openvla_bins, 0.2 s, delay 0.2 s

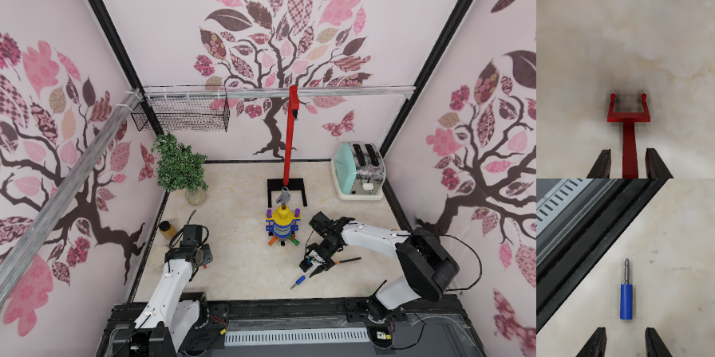R 149 341 802, -48 80 37, -60 -60 52, 31. L -263 306 844, -13 34 93, 93 -29 23, 27. Camera 894, -1 -65 -76

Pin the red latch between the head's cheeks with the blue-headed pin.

128 128 128 128 128 128 88 128 128 128 128 128 128 77
